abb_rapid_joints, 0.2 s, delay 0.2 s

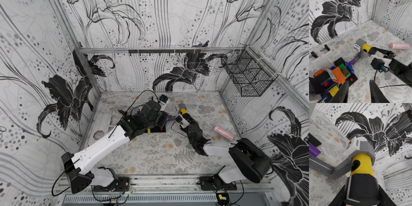R joints 36 85 25 46 32 -39, 360 -157 154, 98 5 -19, 17 -68 71, 46. L joints -51 78 81 -37 -8 -8, 277 6 325, 65 -54 -54, -64 -77 1, 32. Camera -129 58 895, 64 0 -77, -1 -100 -1
T_ROB_R: MoveAbsJ [35.8,85.0,24.8,46.2,32.3,-39.1], vmax, fine, tool0;
T_ROB_R: g_MoveTo 46.2;
T_ROB_L: MoveAbsJ [-50.7,77.9,81.3,-37.2,-7.7,-7.7], vmax, fine, tool0;
T_ROB_L: g_MoveTo 31.8;

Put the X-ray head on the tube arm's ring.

T_ROB_R: MoveAbsJ [32.6,86.4,25.4,47.8,26.5,-40.5], vmax, fine, tool0;
T_ROB_R: g_MoveTo 0.6;
T_ROB_L: g_MoveTo 32.9;
